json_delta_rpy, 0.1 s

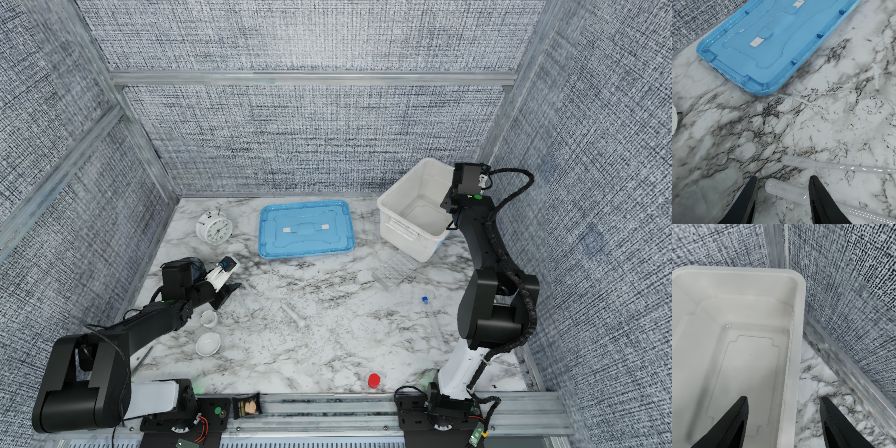R 484 -428 231, 64 -42 -64, -58 -81 -6, 51. L 329 245 76, 68 -43 -59, -66 -71 -24, 39. Camera -131 -53 877, 64 -1 -77, -1 -100 0

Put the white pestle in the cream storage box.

{"right": {"position": {"x": 7.8, "y": -4.0, "z": -5.2}, "rotation": {"roll": 0.2, "pitch": 0.4, "yaw": -1.0}, "grip": 0.54}, "left": {"position": {"x": -1.7, "y": -5.2, "z": 0.5}, "rotation": {"roll": 0.8, "pitch": 0.4, "yaw": -2.4}, "grip": 0.40}}
